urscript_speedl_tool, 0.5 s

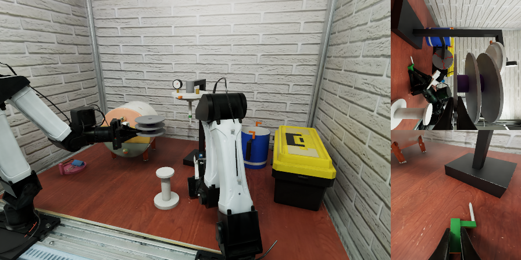R 9 450 705, -20 38 90, 98 -1 22, 13. L -212 261 735, 98 1 20, 0 -100 1, 4. Camera 462, 0 32 95, 100 0 0

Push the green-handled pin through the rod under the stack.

speedl(in_tool([0.024, 0.004, -0.024, -0.04, -0.08, -0.10]), a=5) # right
rq_move(255) # right
speedl(in_tool([0.000, 0.000, 0.000, 0.00, 0.00, 0.00]), a=5) # left
rq_move(255) # left
